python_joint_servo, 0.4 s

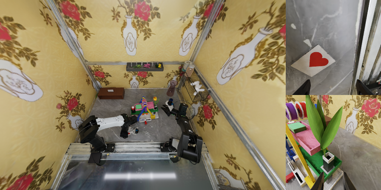R joints -17 68 32 2 -64 -34, 307 -245 196, 62 74 -24, 77 -63 5, 30. L joints -57 94 55 -63 5 38, 106 115 51, -17 13 -98, -98 8 18, 69. Camera -134 -53 893, 65 0 -76, 0 -100 -1
right.servo_j([-0.304, 1.187, 0.552, 0.033, -1.114, -0.597])
right.gripper.move(0.030)
left.servo_j([-1.003, 1.640, 0.958, -1.103, 0.079, 0.669])
left.gripper.move(0.069)

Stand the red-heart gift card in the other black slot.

left.servo_j([-1.082, 1.603, 0.930, -1.039, -0.067, 0.964])
left.gripper.move(0.070)
